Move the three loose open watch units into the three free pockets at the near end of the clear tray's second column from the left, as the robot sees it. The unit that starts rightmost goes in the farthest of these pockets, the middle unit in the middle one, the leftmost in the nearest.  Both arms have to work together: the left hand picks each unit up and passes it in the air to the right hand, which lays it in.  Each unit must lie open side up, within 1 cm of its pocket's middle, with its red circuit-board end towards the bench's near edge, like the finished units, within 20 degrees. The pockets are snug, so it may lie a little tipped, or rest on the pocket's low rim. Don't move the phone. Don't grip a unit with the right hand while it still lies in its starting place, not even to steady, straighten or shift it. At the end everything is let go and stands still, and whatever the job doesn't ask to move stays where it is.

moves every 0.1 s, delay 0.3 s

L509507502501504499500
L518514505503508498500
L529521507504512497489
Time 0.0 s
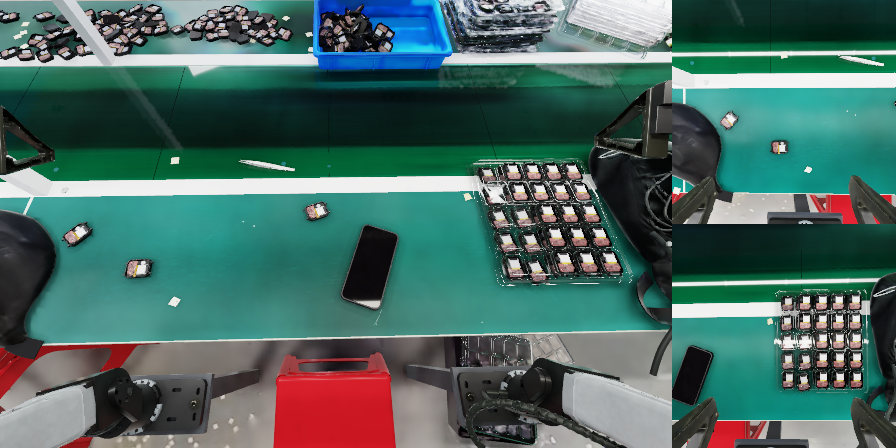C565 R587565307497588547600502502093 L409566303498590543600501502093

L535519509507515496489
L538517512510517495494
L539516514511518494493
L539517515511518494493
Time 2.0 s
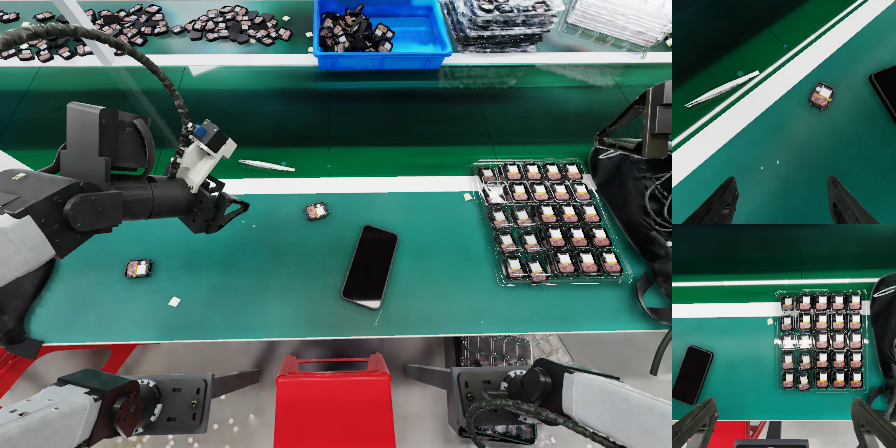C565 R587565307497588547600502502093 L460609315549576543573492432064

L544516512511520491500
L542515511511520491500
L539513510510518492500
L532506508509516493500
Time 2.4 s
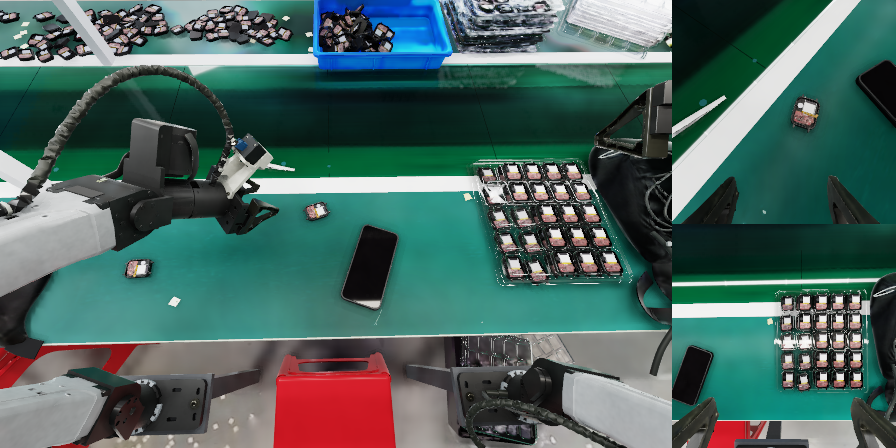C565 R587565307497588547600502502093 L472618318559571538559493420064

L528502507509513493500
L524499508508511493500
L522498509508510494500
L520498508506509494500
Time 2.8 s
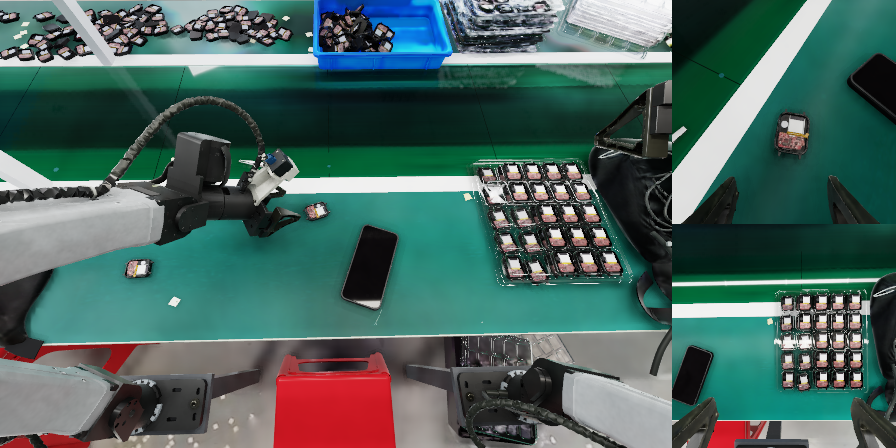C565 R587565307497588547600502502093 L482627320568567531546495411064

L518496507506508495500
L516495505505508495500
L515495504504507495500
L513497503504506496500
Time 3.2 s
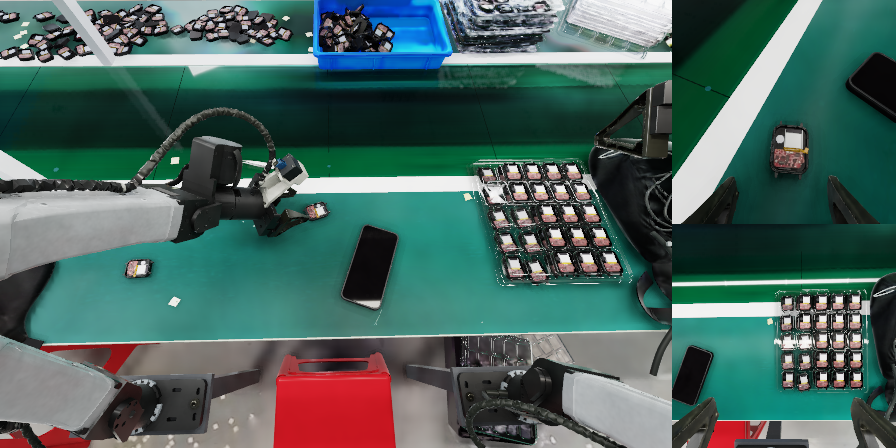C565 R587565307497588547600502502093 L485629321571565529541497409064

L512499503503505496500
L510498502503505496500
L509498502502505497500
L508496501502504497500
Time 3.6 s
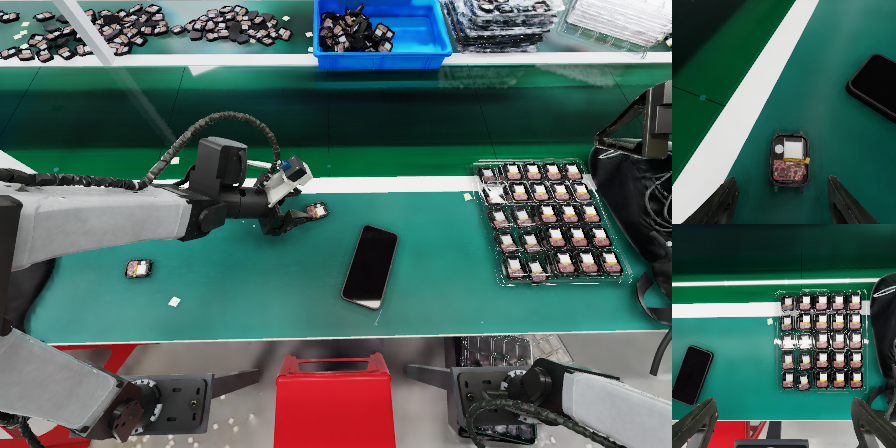C565 R587565307497588547600502502093 L487631322572563528538498407064

L507495501502504497500
L507494501502504497500
L507495501501504497500
L507495501501504497500
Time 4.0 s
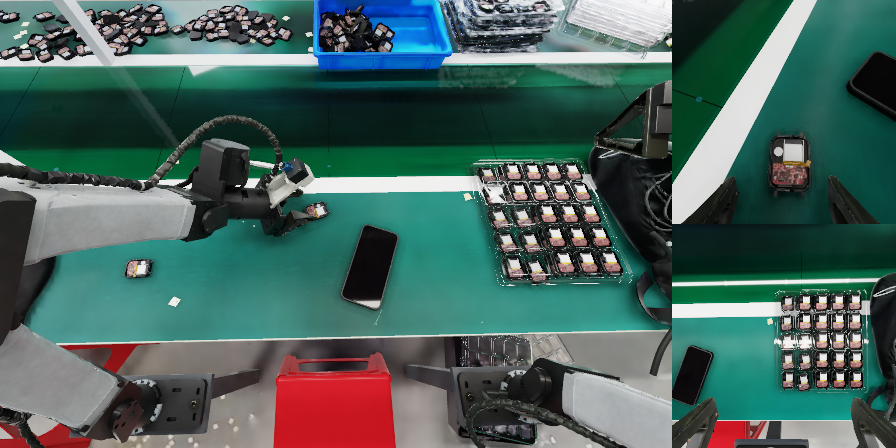C565 R587565307497588547600502502093 L488632322573562528537499407064

L506496501501503498500
L504497500
L503498499
hold
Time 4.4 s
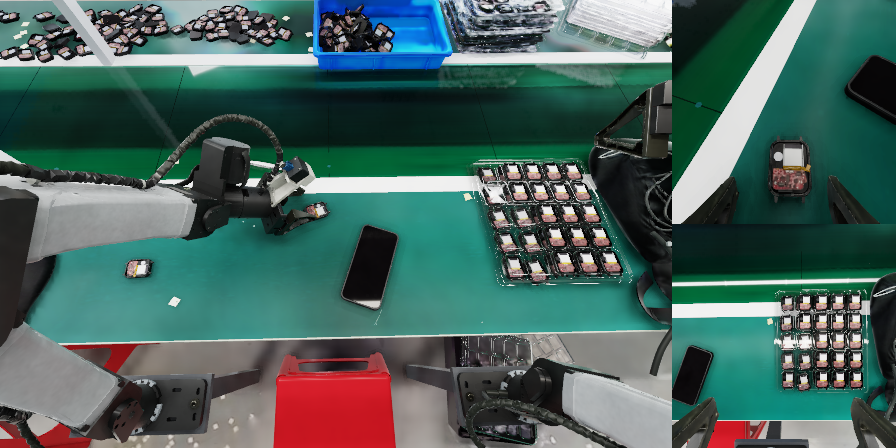C565 R587565307497588547600502502093 L489631323574561527535499406064

hold
hold
hold
L500506499
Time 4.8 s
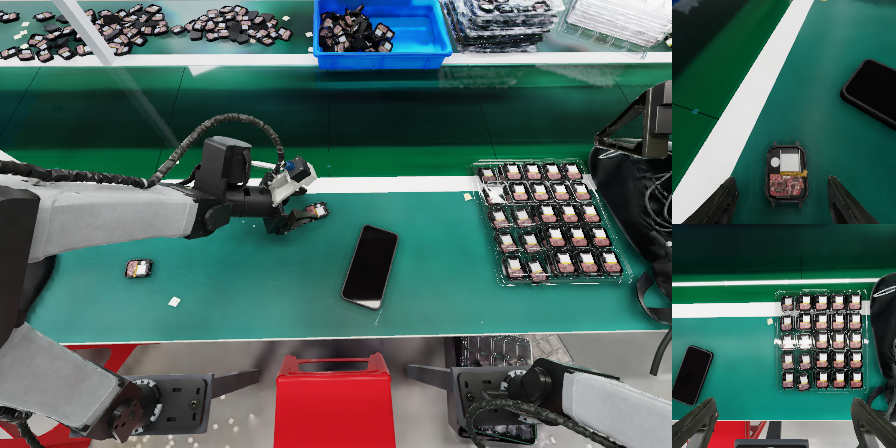C565 R587565307497588547600502502093 L490630322575560526534499406064

L501510498
L501513497
L499512496
L498512496
L497514495
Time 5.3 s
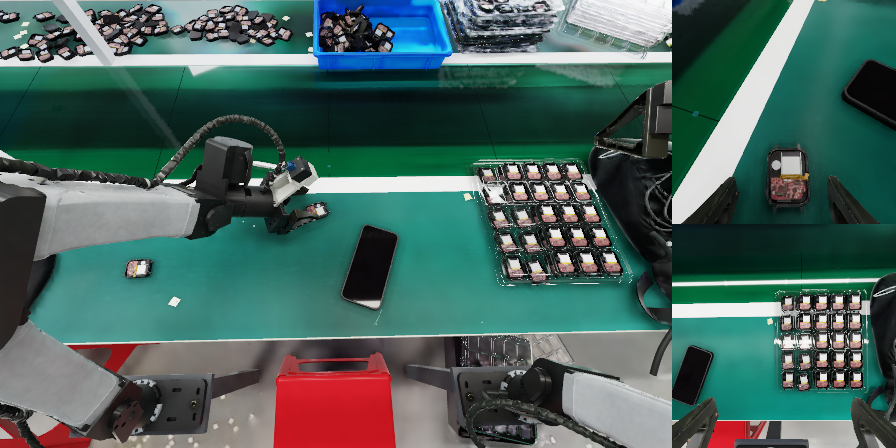C565 R587565307497588547600502502093 L491631323576560527533500406064

L497516494
L496515493
L496514494
L496513495
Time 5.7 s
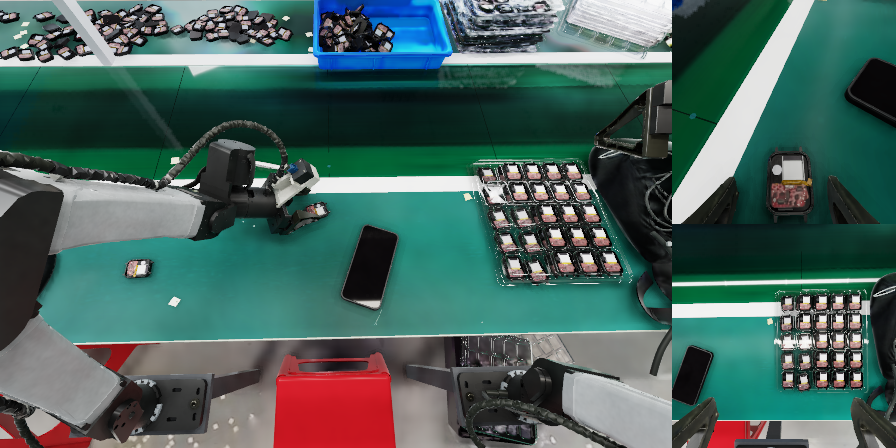C565 R587565307497588547600502502093 L491633323576559527533501405064

L496512495
L496510494
L496508494
L496508494
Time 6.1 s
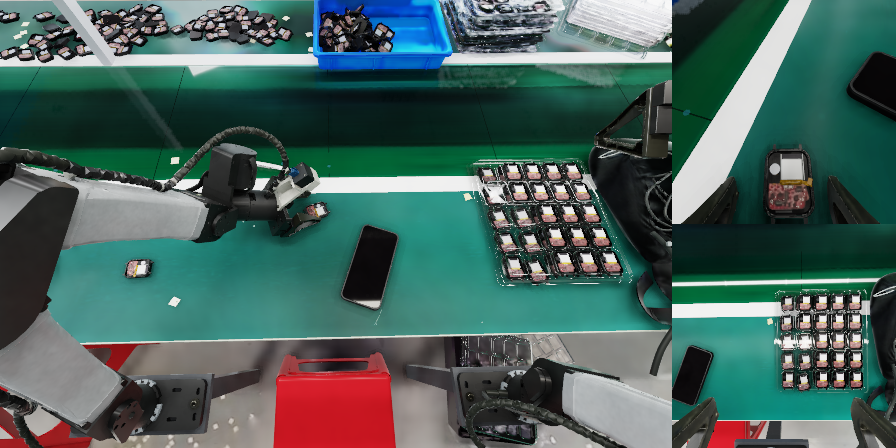C565 R587565307497588547600502502093 L491635323576559527533501405064

L496507495
L498504498
L499502500
hold
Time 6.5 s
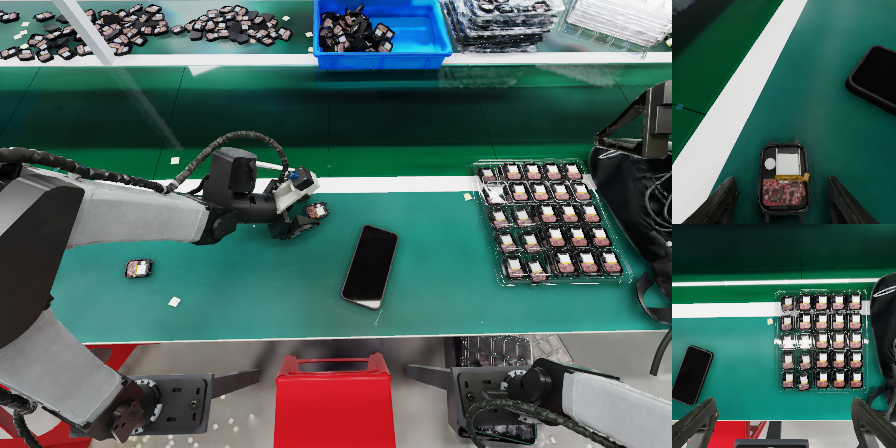C565 R587565307497588547600502502093 L491636322576560526533500405064

hold
hold
hold
hold
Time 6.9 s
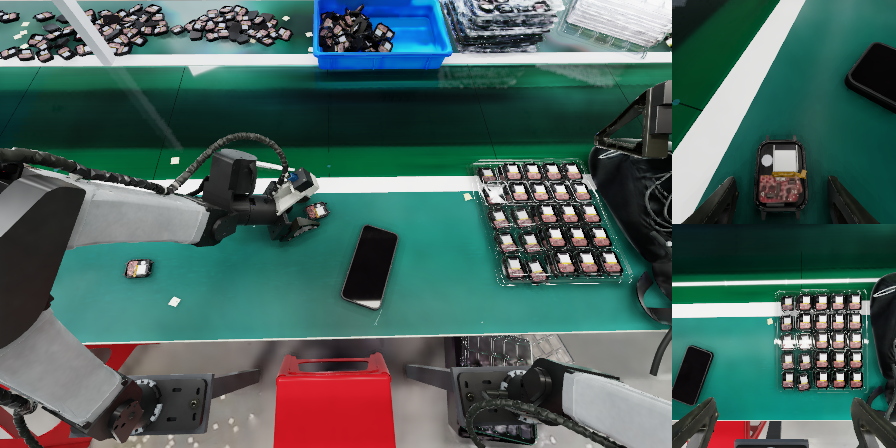C565 R587565307497588547600502502093 L491637322576560526533500406064

L499501499500501500465
L500501499500501500465
L500501499500501500482
L500500499500501499493
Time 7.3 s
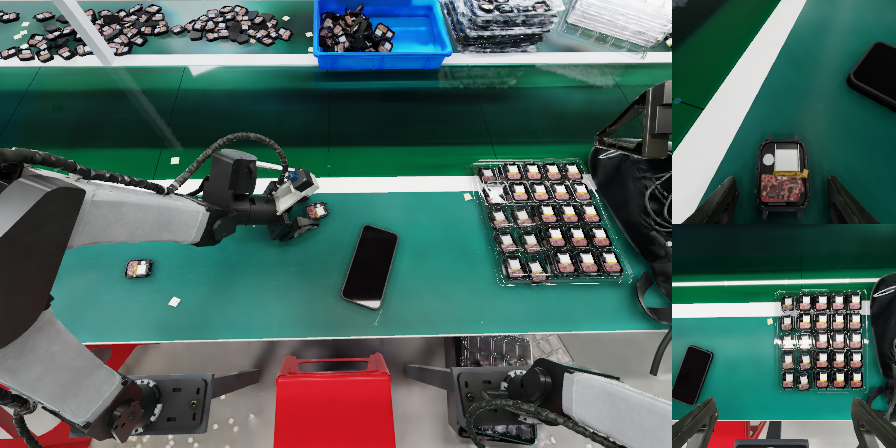C565 R587565307497588547600502502093 L491637322575560527534500406047

L500500499500501499493
L500500499500501500493
R492503500499503502500 L500489499
R484506500498506505500 L500477499
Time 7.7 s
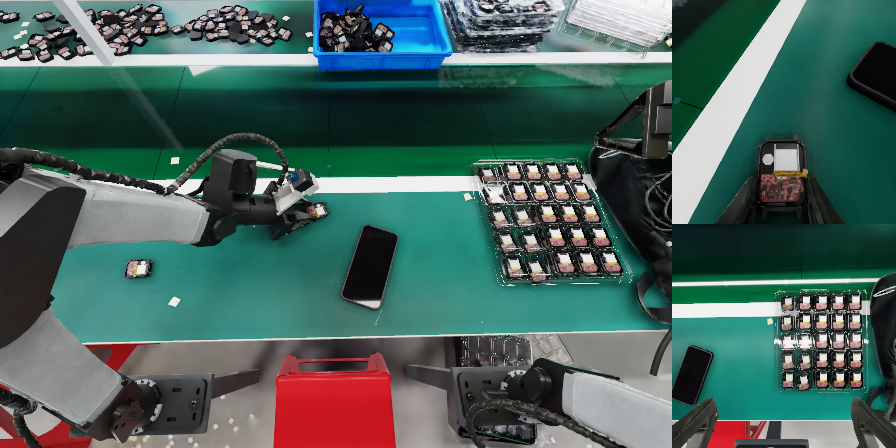C565 R587565307497588547600502502093 L491637322575560527534500406036

R475511500496510508487 L507464497502499499490
R469513500495513510487 L514452495506497498490
R471511500495514510493 L518448498509496497504
R472511501496516510491 L524454495511492497500
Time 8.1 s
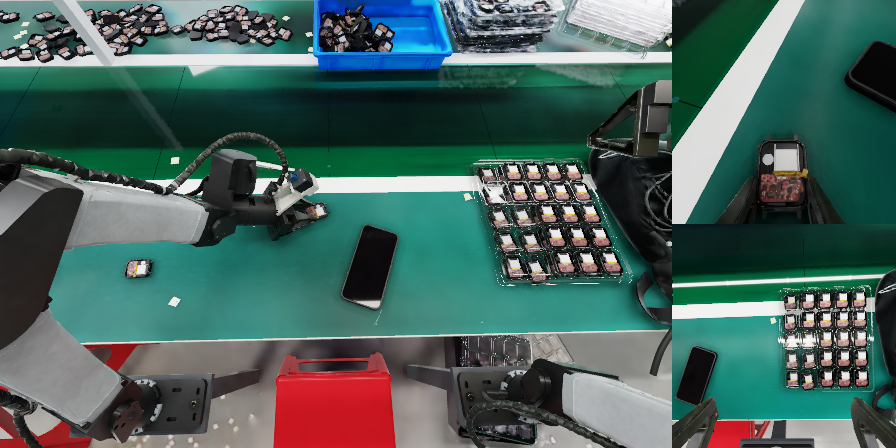C565 R584566307496589545600505500090 L490636321575561526533499406036

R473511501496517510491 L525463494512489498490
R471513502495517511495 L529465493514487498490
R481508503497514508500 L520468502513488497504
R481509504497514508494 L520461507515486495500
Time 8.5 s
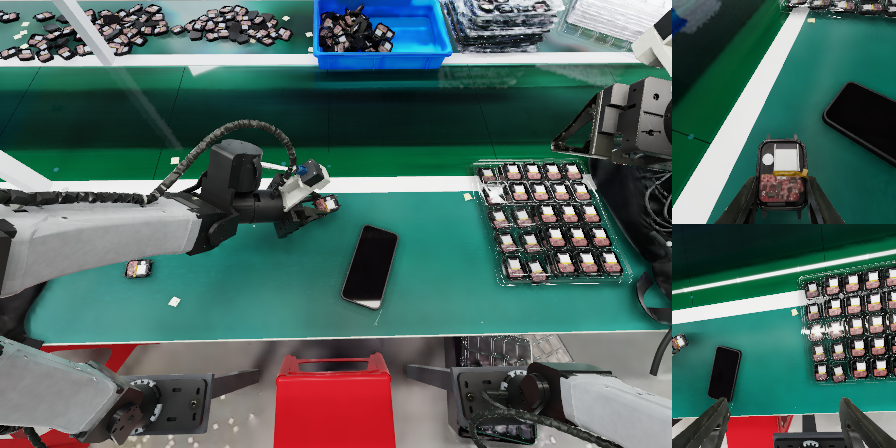C565 R572570306490591540598516488073 L499624317575557532534506406036

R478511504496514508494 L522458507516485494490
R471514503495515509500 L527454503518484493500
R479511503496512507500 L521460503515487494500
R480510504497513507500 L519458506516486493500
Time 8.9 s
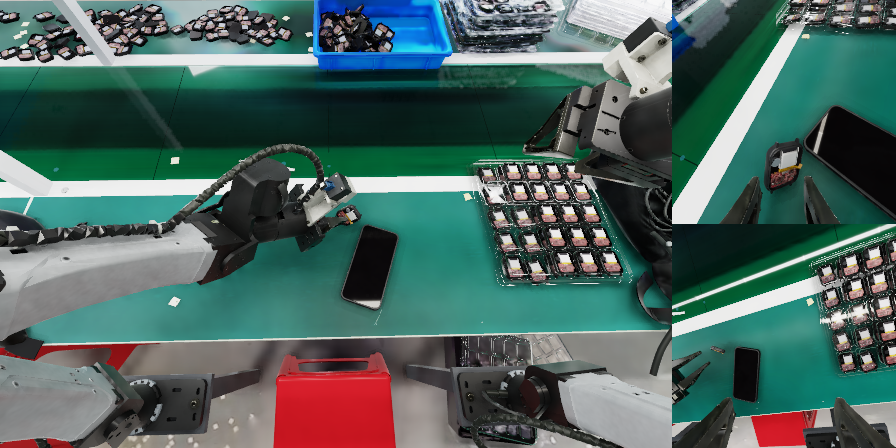C565 R566572306487592538595523477069 L506620313573555541539515409030

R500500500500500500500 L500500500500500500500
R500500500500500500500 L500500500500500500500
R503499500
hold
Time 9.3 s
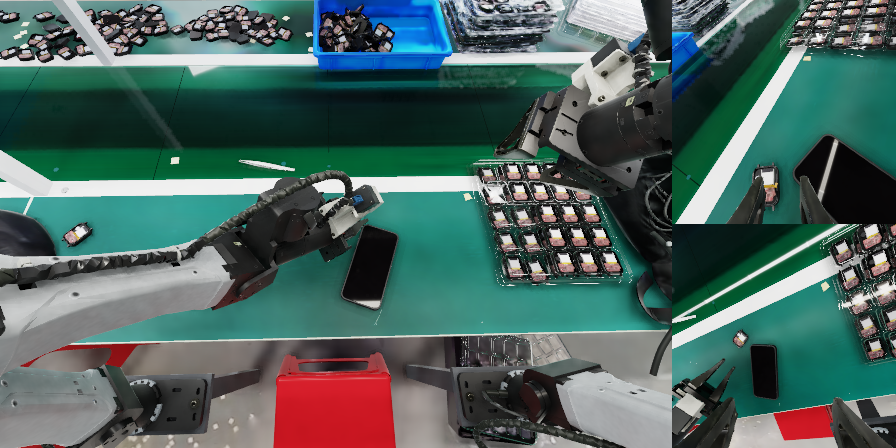C565 R559575306484592535590528467067 L515615310571549550545524414026

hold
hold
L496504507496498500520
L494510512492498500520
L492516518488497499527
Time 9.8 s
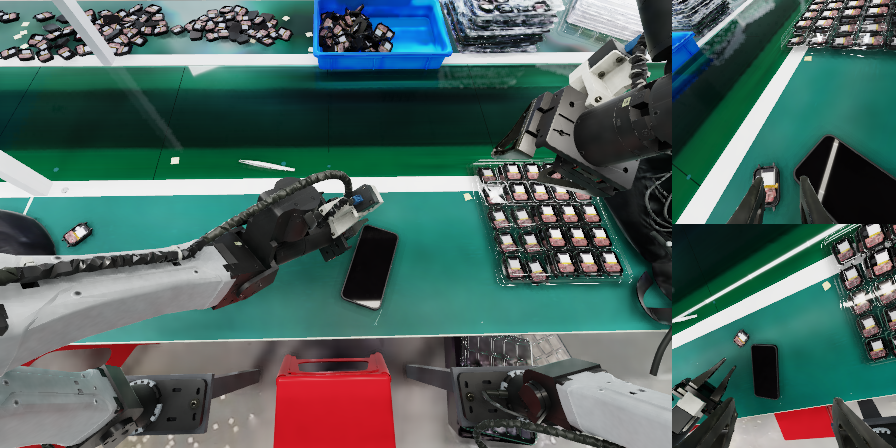C565 R558575306484592535590528467067 L514616310571550550544523413026

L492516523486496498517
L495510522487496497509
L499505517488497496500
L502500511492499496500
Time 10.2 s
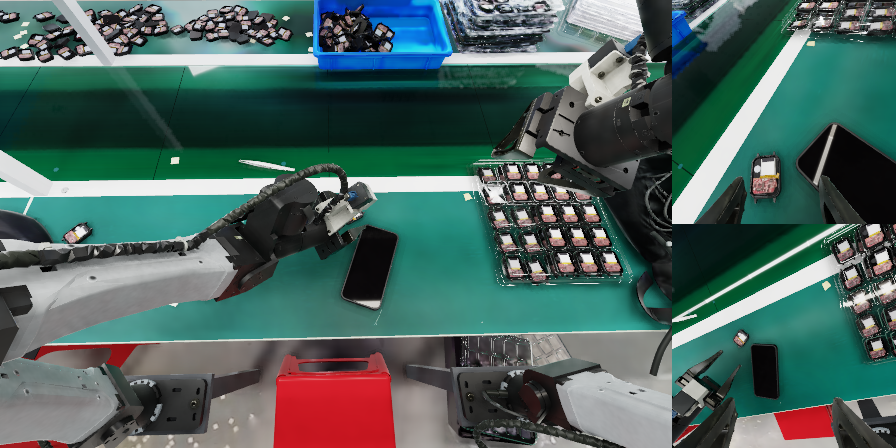C565 R558575306484592535590528467067 L512621312569555547546518413057

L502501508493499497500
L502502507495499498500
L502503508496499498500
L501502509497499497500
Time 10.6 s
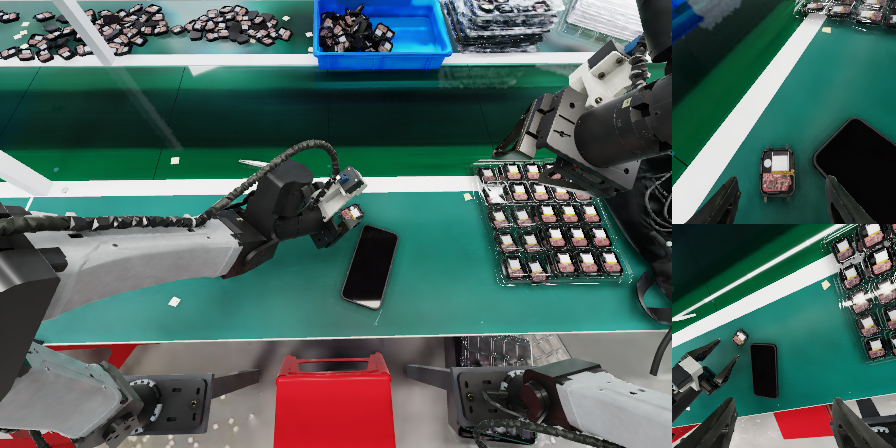C565 R559575306484593534590528467067 L510625317568559543549507413061

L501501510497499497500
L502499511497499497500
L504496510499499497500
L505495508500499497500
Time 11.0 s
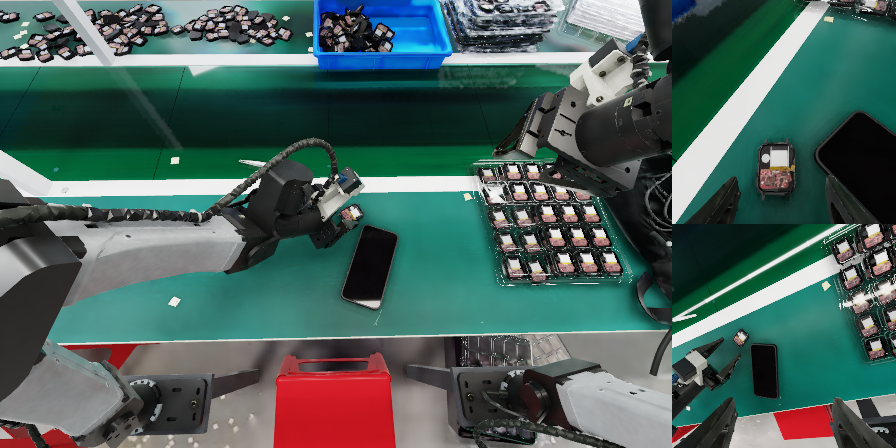C565 R559575306484592535590528467067 L509629317568561540549503413061

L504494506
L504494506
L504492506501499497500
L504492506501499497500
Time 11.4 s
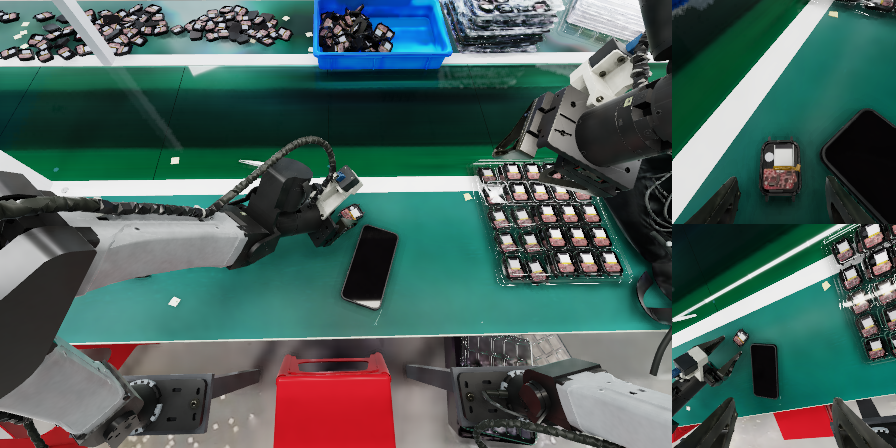C565 R559575306484592535590528467067 L508631319568562539550501413061

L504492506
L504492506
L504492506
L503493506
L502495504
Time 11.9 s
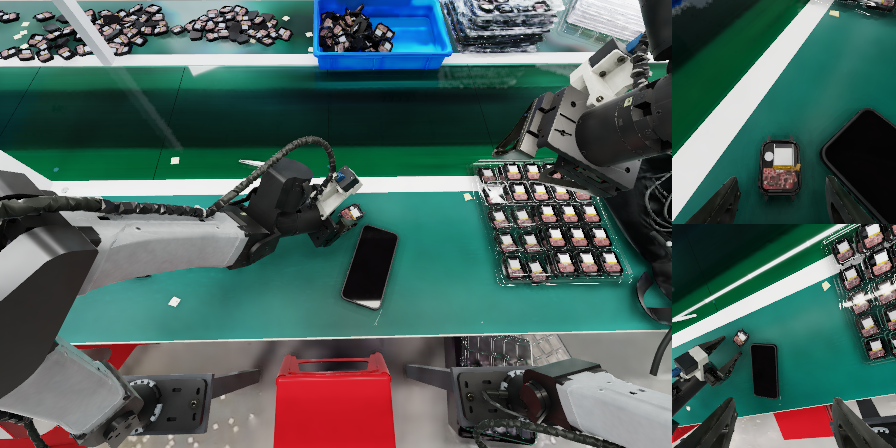C565 R559575306484592535590528467067 L509631319568562539550500413061

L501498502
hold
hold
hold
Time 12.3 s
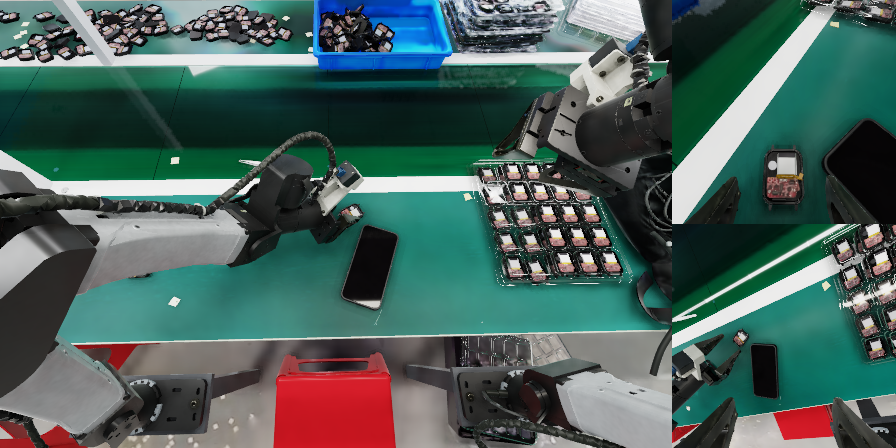C565 R559575306484592535590528467067 L509629320569560540550500414061

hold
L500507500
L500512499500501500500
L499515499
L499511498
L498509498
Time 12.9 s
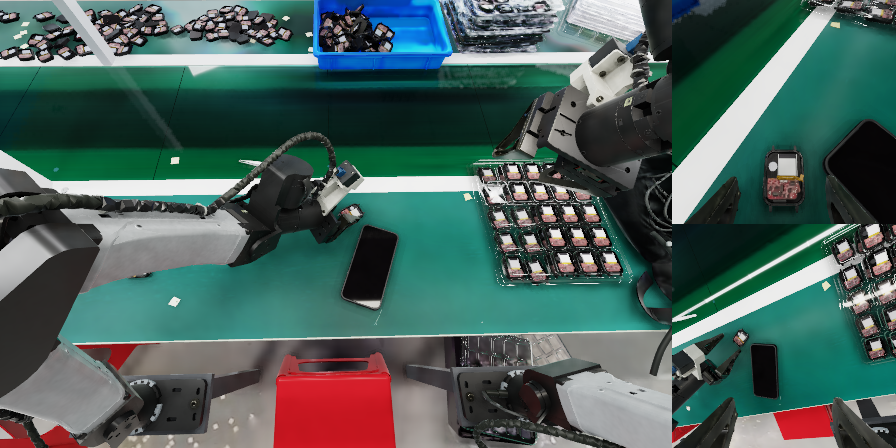C565 R559575306484592535590528467067 L510630320569560540550500414061

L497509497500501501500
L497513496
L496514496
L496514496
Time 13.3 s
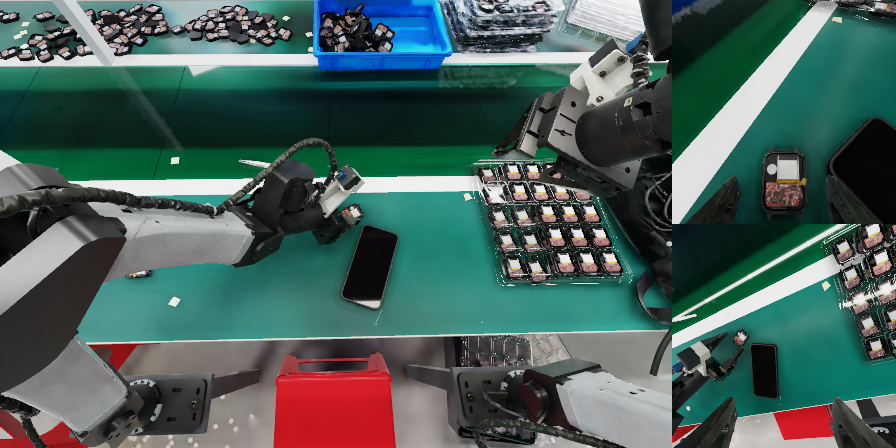C565 R559575306484592535590528467067 L510632321570559540550500413061

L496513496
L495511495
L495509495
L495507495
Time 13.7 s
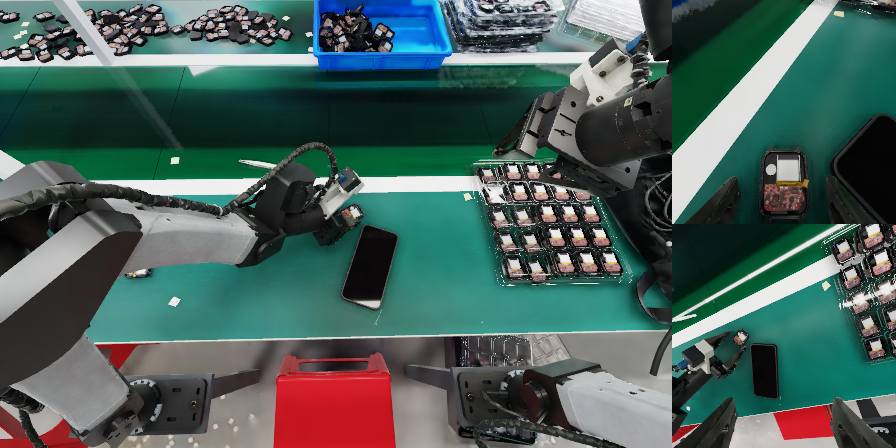C565 R559575306484592535590528467067 L511635321570560540550500413061

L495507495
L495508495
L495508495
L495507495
